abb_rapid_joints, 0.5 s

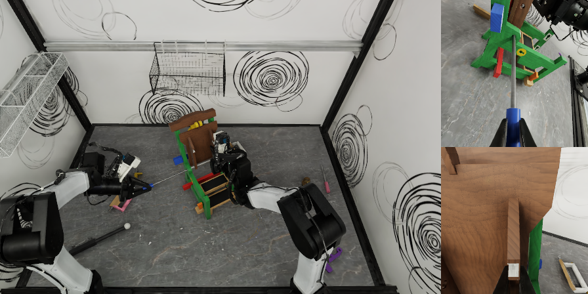R joints 30 104 54 40 2 1, 455 -40 192, 87 47 -17, 47 -88 -1, 8. L joints 6 97 57 -37 64 40, 326 191 134, 20 -88 -42, -75 -42 51, 14. Camera -125 -53 897, 64 -1 -77, -1 -100 1
T_ROB_R: MoveAbsJ [30.2,104.2,54.1,40.0,2.2,0.8], vmax, fine, tool0;
T_ROB_R: g_MoveTo 8.0;
T_ROB_L: MoveAbsJ [5.6,97.3,56.6,-36.5,63.6,40.5], vmax, fine, tool0;
T_ROB_L: g_MoveTo 13.7;

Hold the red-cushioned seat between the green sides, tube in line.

T_ROB_R: g_MoveTo 0.0;
T_ROB_L: MoveAbsJ [4.3,97.3,56.2,-33.1,63.2,38.1], vmax, fine, tool0;
T_ROB_L: g_MoveTo 0.0;
